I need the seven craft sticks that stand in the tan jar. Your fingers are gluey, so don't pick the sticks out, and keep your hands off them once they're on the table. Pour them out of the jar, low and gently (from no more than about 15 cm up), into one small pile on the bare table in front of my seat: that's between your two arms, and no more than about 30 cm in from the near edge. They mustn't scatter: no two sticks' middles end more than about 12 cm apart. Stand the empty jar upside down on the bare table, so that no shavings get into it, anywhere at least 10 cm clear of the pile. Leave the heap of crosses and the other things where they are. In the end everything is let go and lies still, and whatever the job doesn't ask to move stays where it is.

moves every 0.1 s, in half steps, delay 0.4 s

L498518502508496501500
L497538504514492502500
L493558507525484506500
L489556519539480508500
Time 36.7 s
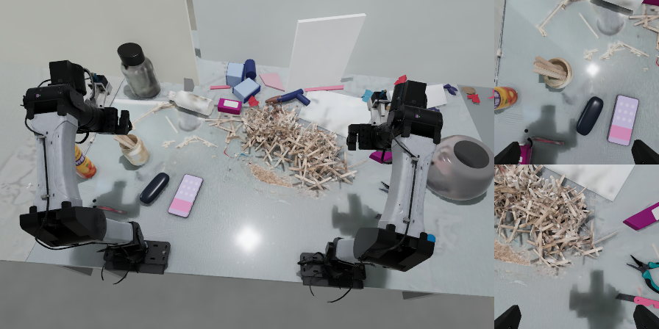C559 R584662368501589546600500497095 L407661378502589546600500497095

L486556530549476509500
L484550542555474510500
L483524546547478509500
L483520550550478507500
L481522550551476507500
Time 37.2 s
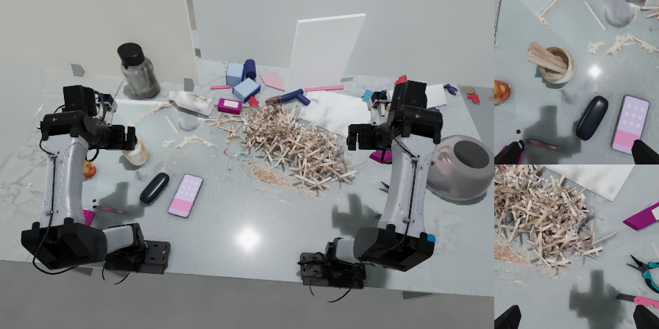C559 R584662368501589546600500497095 L407678374497586551600502504095

L485522538544480506500
L485522536546478506500
L482516542551476507500
L485516534546478506500
L483510532544478506500
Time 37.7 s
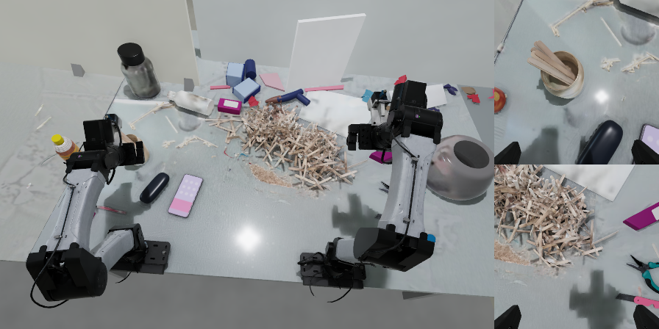C559 R584662368501589546600500497095 L406694375487575564599504515095

L483494536544480506500
L485494532542482504500
L486492526538484503500
L488478527534486503500
L490478525530488502500
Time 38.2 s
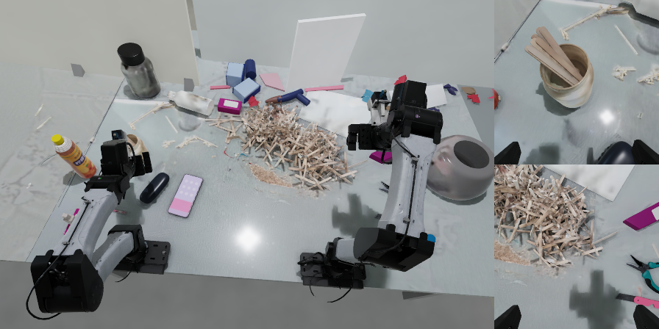C559 R584662368501589546600500497095 L404705378477563574597506525095

L491478521526490502500
L492488517524490501500
L494490513522490501500
L496492516520492501500
L494490515522492501500
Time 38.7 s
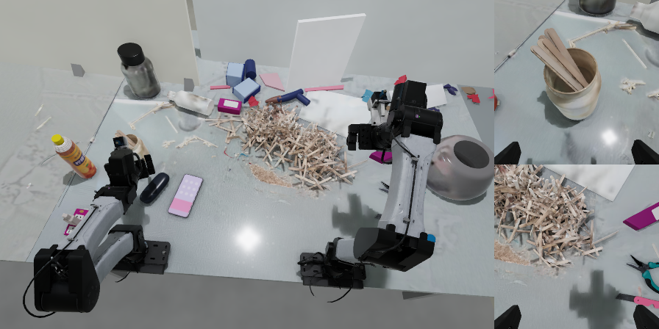C559 R584662368501589546600500497095 L403708380471553579595505531095

L494484513520492501500
L496478512518494501500
L498472514516496498500
L496474512514496498500
L497480510510496499500
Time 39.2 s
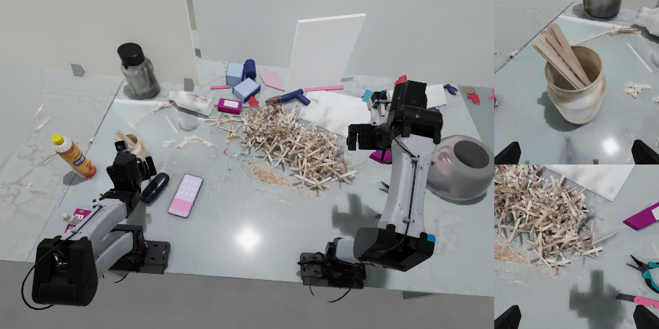C559 R584662368501589546600500497095 L402712380468549581594504535095

L497482508510496499500
L497484506508496499500
L499490504
L500494502
hold
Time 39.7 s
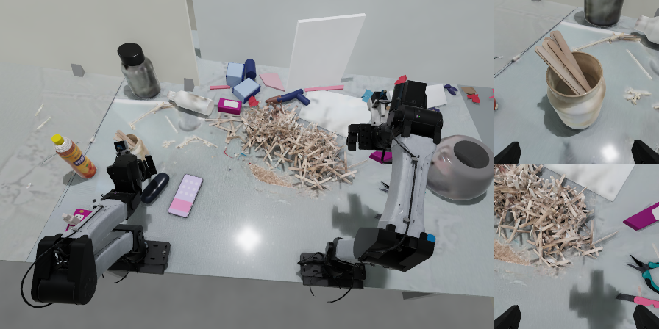C559 R584662368501589546600500497095 L402710381467546583593503536095

hold
hold
hold
L495508507500510500500
L488516514500518500500
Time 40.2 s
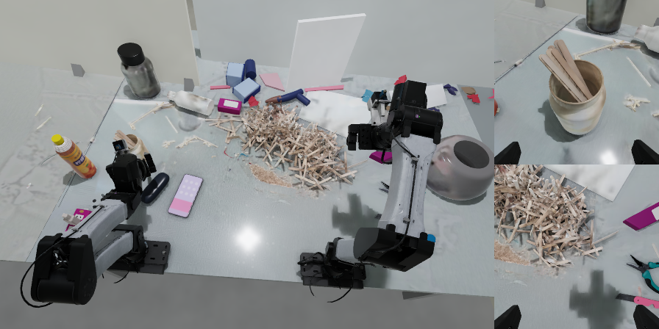C559 R584662368501589546600500497095 L402709382466543583593501537095

L482528526498530500500
L487532535500542502500
L497528548502550502500
L506522555508556501500
L513508566514550502500
L513494577518544504500
L514482585522534505500
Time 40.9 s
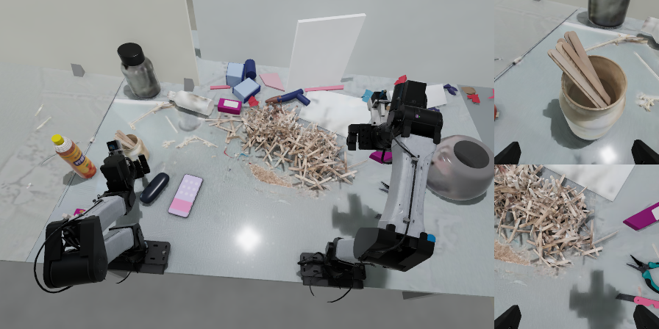C559 R584662368501589546600500497095 L395717384473549583595501530095

L507480580519524507500
L505486567516514504500
L504490555512510504500
L505490537510508503500
L505490523508508503500
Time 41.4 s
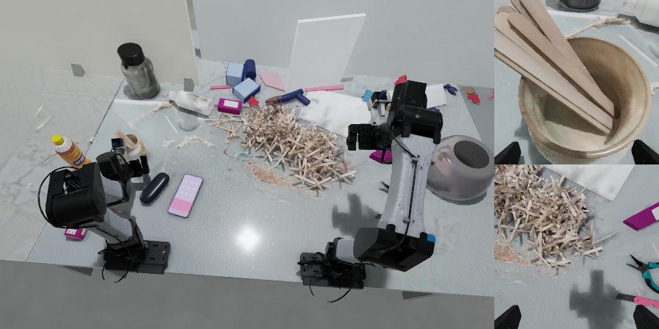C559 R584662368501589546600500497095 L395724395491549587599499511095

L504490513506506503460
L505494511504506501460
L503496508504504503460
L503496508504504503460
L503496508502504502460
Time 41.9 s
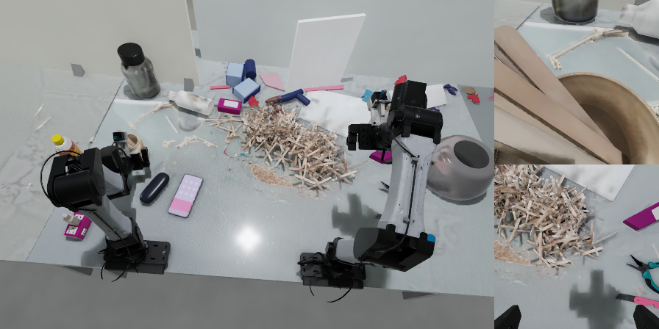C559 R584662368501589546600500497095 L395723401492545589600500509079

L501480504
L502464500
L503438492498504502490
L504414488498502500490
L501396492502502500490
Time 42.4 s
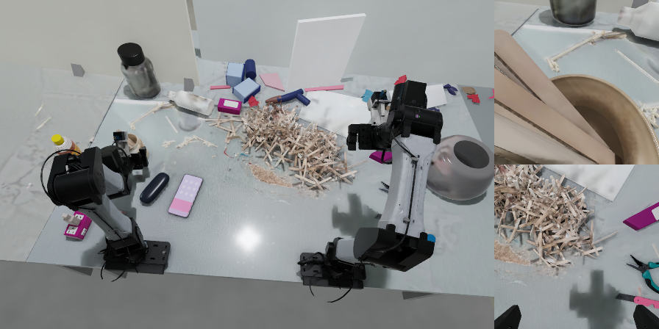C559 R584662368501589546600500497095 L395723402493545589600500508080

L498384498506502503490
L497408504508502503490
L499434508510502501490
L497456510510502501490
L496456514514502502490
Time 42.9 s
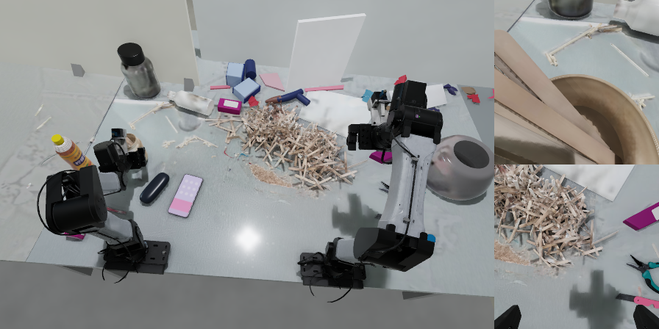C559 R584662368501589546600500497095 L396715397494553585600500507080

L493446521520502503490
L492438525523502505490
L492438525523502505490
L494440525523502505490
L495450522520500505490
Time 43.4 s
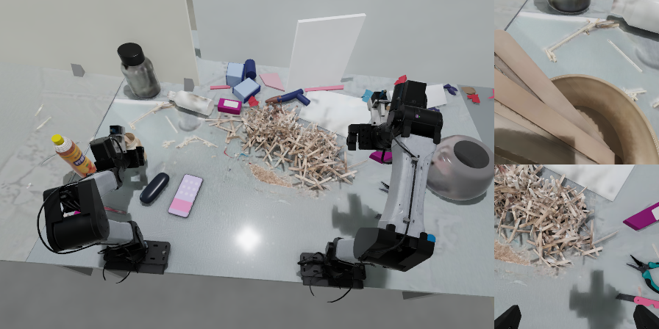C559 R584662368501589546600500497095 L397715395495558581600499507080

L496470514512500504490
L497490506
hold
L500506498
L500506498
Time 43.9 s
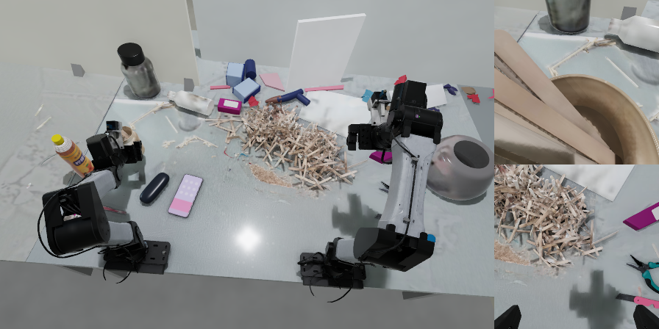C559 R584662368501589546600500497095 L396707398494549587600500506080

L527506492495504495490
L557506486493508493490
L580506479489512490490
L595512473485512490490
L587526468480508487490
L580538463473506488490
L576542462471504488490
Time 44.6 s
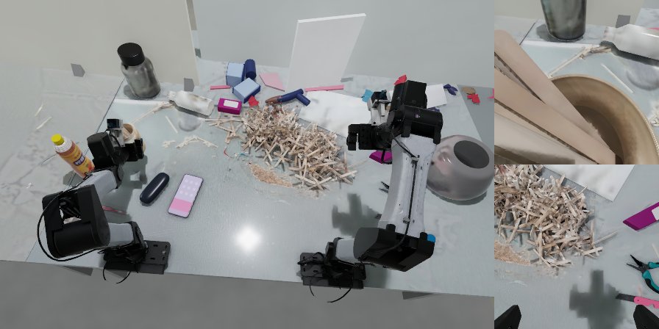C559 R584662368501589546600500497095 L402704399499547588600500501080

L578538463473504490490
L551530471479500493490
L549522470481498493490
L555516471481500493490
L567512469481502493490
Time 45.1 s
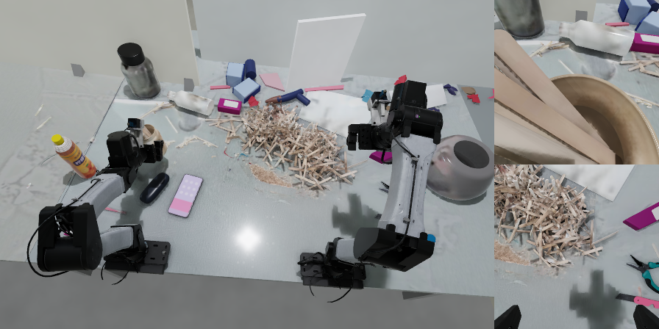C559 R584662368501589546600500497095 L422705395513553584599493489080

L552512475484502496490
L547514470482500497490
L545518464480500499490
L557516455478502499490
L542514463484500498490
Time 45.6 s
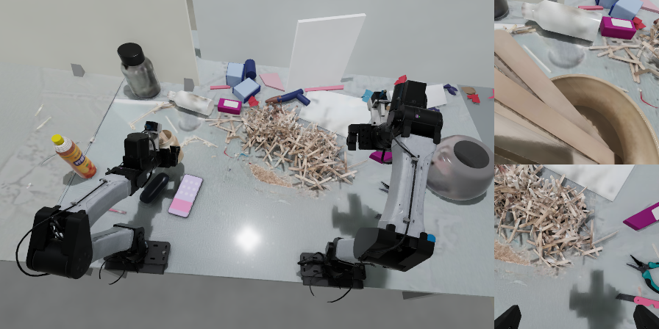C559 R584662368501589546600500497095 L437705390524558578597486480080

L540516461482500499490
L540518457482500501490
L552520449477502503490
L538518457482502501490
L534518458481500503490
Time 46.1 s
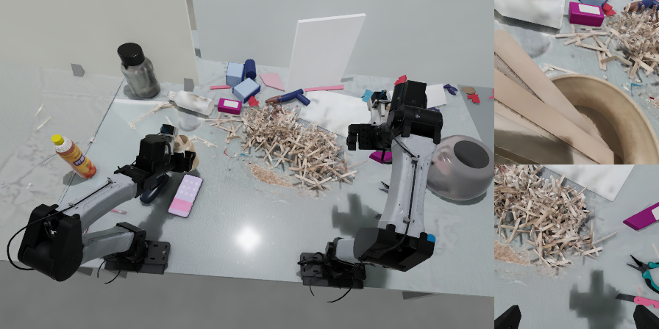C559 R584662368501589546600500497095 L449705385532562572595481475080

L534522456479498505490
L548522448477502505490
L536522459481502505490
L530530458479500507490
L531536452479500509490
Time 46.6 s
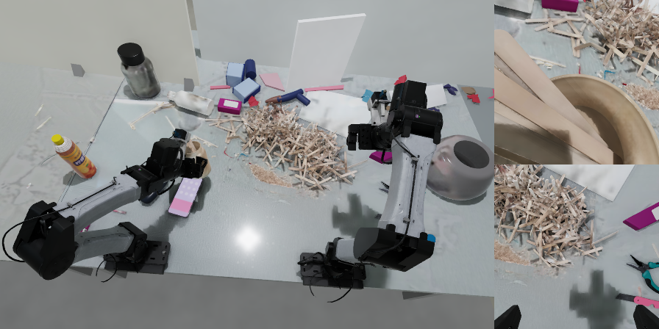C559 R584662368501589546600500497095 L461705377538565565592476470080

L543538441476502511490
L529532452481502509490
L523532453481500509490
L521534448480500511490
L533538438478502513490
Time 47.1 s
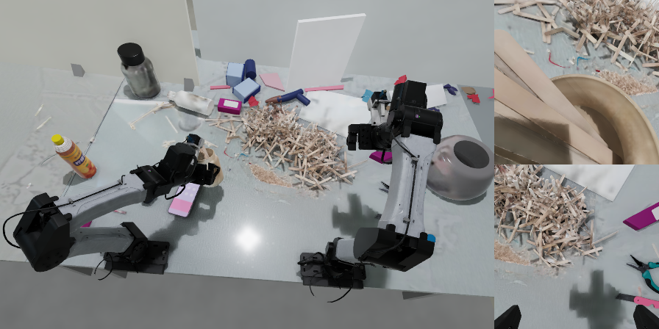C559 R584662368501589546600500497095 L474705368547569555588470463080

L521538448480502513490
L517538450480500513490
L518540446480500513490
L530540433478504513490
L520538444482504514490
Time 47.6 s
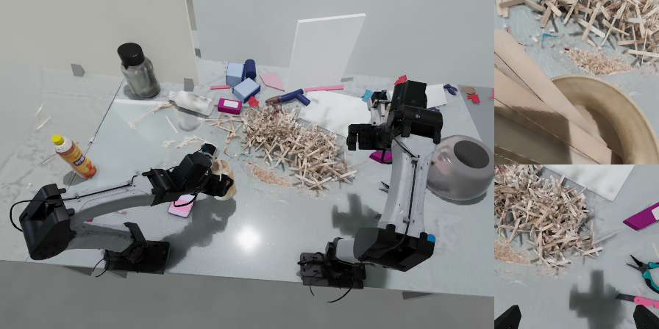C559 R584662368501589546600500497095 L485706357553572545584465458080

L516538446482502514490
L516540442482504516490
L524542429480506515490
L512540443484504516490
L506540440484502516490
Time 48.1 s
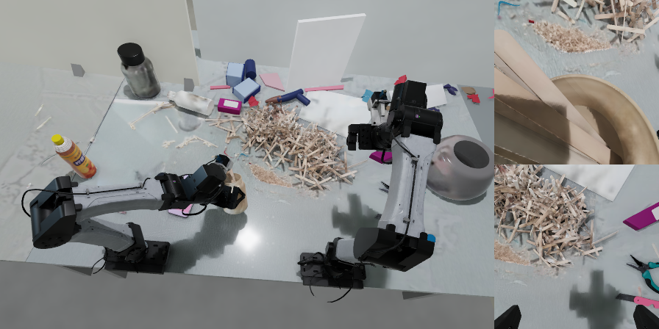C559 R584662368501589546600500497095 L493708348556575535581460456080

L505540436483502518490
L511542425483506518490
L502540440487504518490
L498542441485504518490
L501542437485502518490
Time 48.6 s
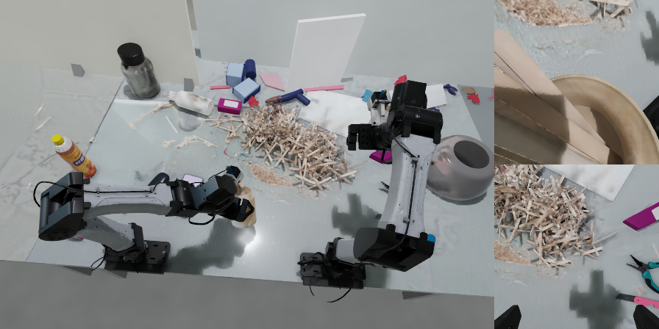C559 R584662368501589546600500497095 L501710336558577524577456454080

L507542424485506518490
L500538439487504518490
L500540441483504518490
L502544440481504518490
L500544445483504518490
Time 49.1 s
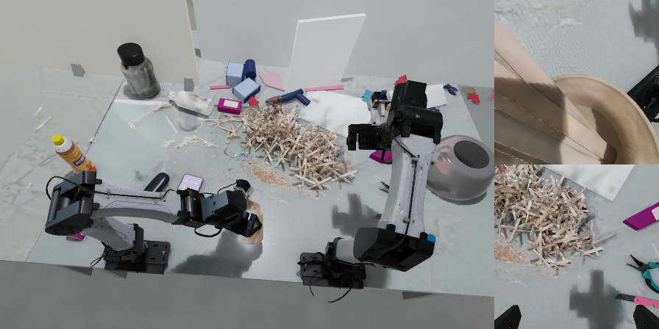C559 R584662368501589546600500497095 L507713322559580513574453452080

L495548449473504518490
L490548458465502519490
L488548472457500520490
L482552481451500521490
L478550487446500523490
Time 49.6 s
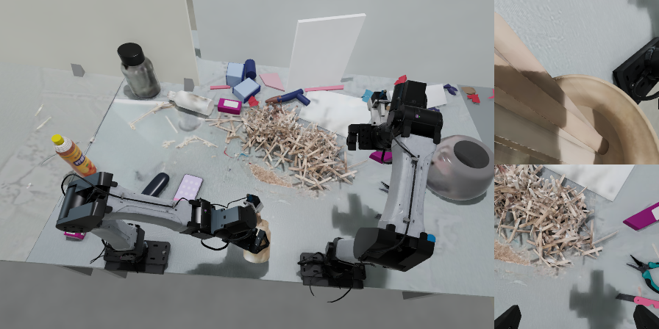C559 R584662368501589546600500497095 L512716310558582500572449453080

L476548484442502524490
L475544476440504524490
L474538470436506523490
L470528468434508523490
L468516467432508523490
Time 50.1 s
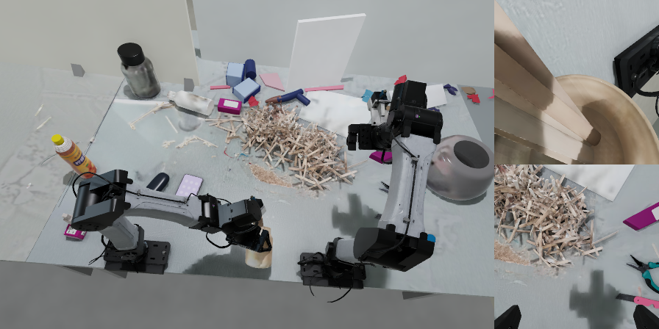C559 R584662368501589546600500497095 L513721310555581480575442468080

L466494467430508524490
L461478464428508526490
L453468445429510528490
L444464423433510531490
L439480415443510532490
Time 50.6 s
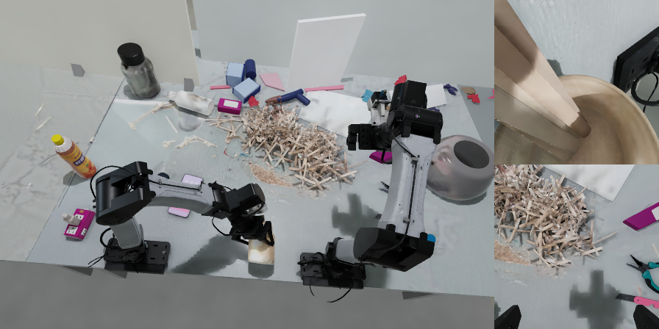C559 R584662368501589546600500497095 L516722312554572457575435486080

L438492421451508533490
L444494427462508529490
L445494432466508527490
L444496436468506526490
L442496437468506526490
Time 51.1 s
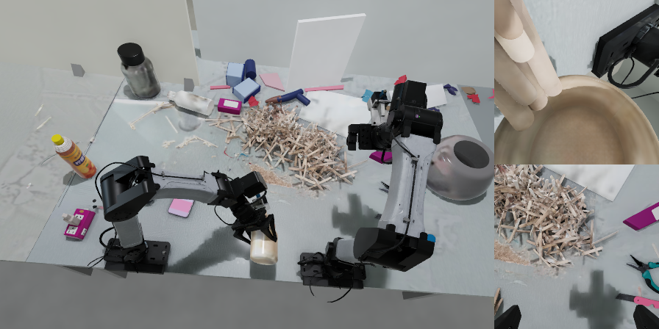C559 R584662368501589546600500497095 L516715309552562442576435499080

L442500439470506526490
L443506446470506524490
L446508450472508524490
L446510456474508525490
L448510456475508523490
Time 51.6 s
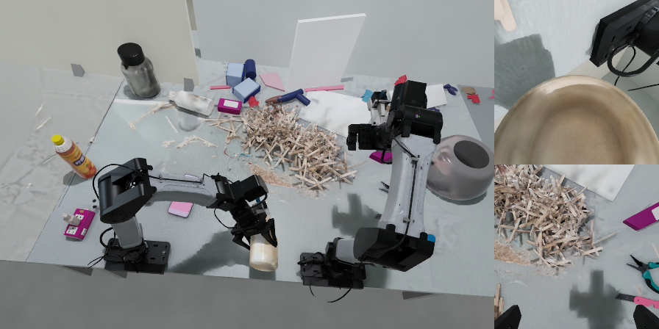C559 R584662368501589546600500497095 L516713305552560439577436502080

L448510456475508523490
L448510456475508523490
L451508461477506523490
L460506470481506520490
L469502479486504516490
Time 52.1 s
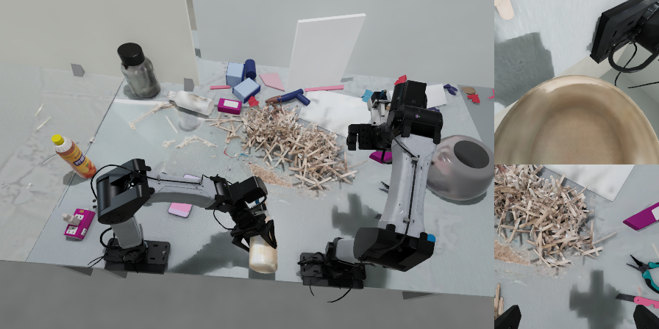C559 R584662368501589546600500497095 L515712304551559438577436503080

L478502487490502513490
L485504494495500509490
L490504497497500506490
L494504499
L498504500
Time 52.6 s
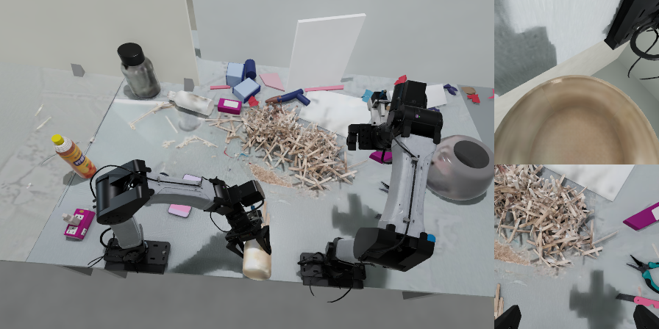C559 R584662368501589546600500497095 L510713299545557431581442506080

hold
hold
hold
L484506512507502509490
L468508524512504516490
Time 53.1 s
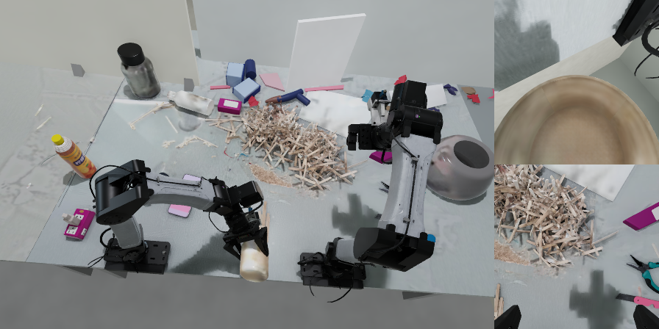C559 R584662368501589546600500497095 L509713299544557430583445507080

L446512541518506529490
L433512557527506534490
L446512553526504528490
L432522551527508534490
L420524551529510540490
L431518549525510536490
L421522556529510540490
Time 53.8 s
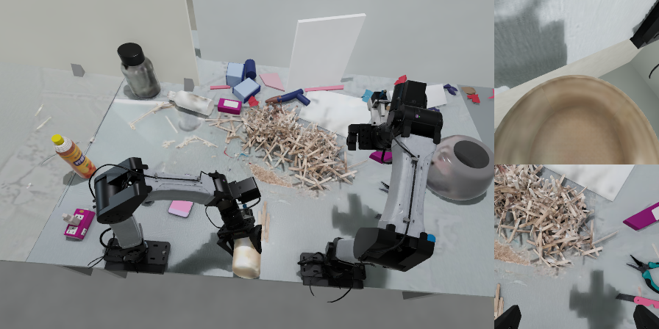C559 R584662368501589546600500497095 L502714303535565432589455502080

L411526556530512547490
L417526547524510544490
L410528552526510548490
L401530555525510552490
L410528548522510547490
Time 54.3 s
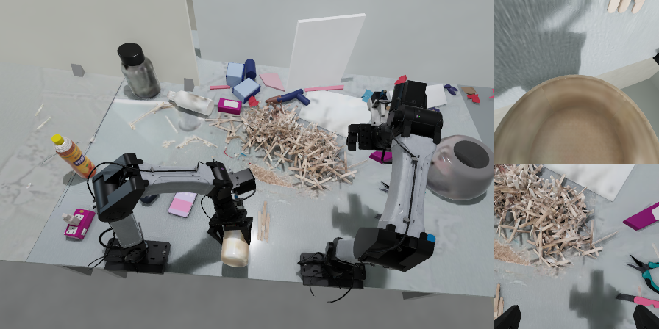C559 R584662368501589546600500497095 L493715311522577440595468494080

L408530548518510543490
L411534542514510540490
L412536540511510538490
L413536532509510538490
L421532517505510537490
